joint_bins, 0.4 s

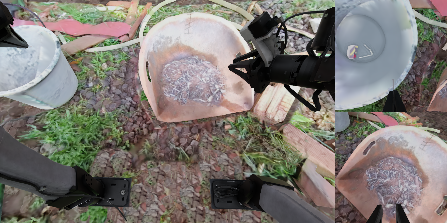R joints -10 69 56 -38 -42 -46, 320 -168 254, 57 58 -58, 75 -66 7, 19. L joints 29 110 119 -84 10 -6, 372 397 276, 29 -3 -96, 51 -84 18, 1. Camera 53 0 590, 37 2 -93, 2 -100 -2

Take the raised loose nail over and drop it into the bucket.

108 125 145 100 145 138 55 142 163 134 129 117 152 0
